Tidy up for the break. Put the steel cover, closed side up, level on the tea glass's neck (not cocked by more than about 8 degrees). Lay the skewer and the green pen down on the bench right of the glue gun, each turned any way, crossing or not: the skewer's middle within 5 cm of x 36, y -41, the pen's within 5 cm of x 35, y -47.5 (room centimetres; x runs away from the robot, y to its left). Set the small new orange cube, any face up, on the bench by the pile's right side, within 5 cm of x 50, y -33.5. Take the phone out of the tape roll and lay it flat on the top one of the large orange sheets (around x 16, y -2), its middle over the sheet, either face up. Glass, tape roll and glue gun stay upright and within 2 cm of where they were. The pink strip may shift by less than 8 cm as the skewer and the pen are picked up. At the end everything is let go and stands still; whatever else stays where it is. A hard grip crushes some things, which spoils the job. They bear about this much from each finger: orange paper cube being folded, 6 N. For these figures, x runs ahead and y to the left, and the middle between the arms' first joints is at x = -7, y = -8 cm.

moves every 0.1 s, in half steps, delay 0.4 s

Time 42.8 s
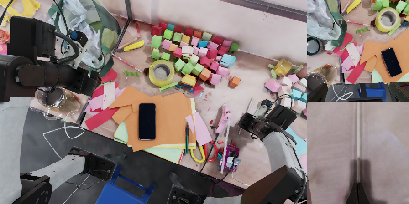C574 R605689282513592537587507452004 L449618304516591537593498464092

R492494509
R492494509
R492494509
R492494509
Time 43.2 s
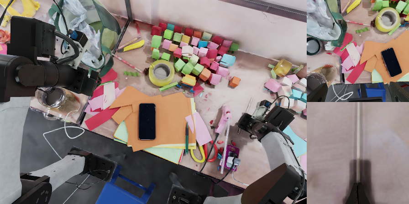C574 R606691283514591539587507452004 L449618304516591537593498464092

R496494506
R499494503
R501494502
R501494502
R501494502
R500494500
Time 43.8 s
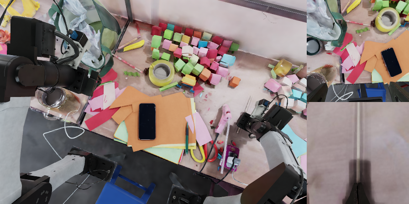C574 R605691284514591539588507453004 L449618304516591537593498464092

R502496499
R502496499
R502496499
R502496499
R500496500
R500496500502500499515
R500496500502500499515
R502496499502500499511
R504496499
R506496498
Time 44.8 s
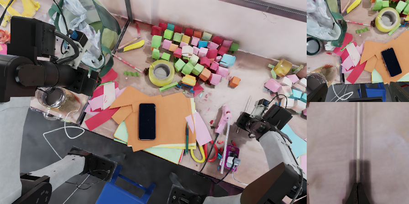C574 R604691284514591540588507453005 L449618304516591537593498464092

R506496498
R506478498
R505460496
R507436496
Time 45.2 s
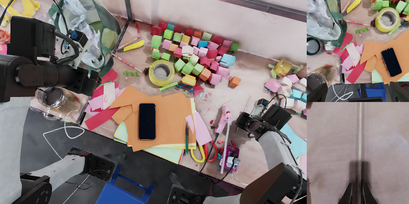C574 R604690284514591540588507454017 L449618304516591537593498464092

R516412505504500494500
R526374514509500490500
R532346521513500489500
R527320518515498487500
R518310515513496487500
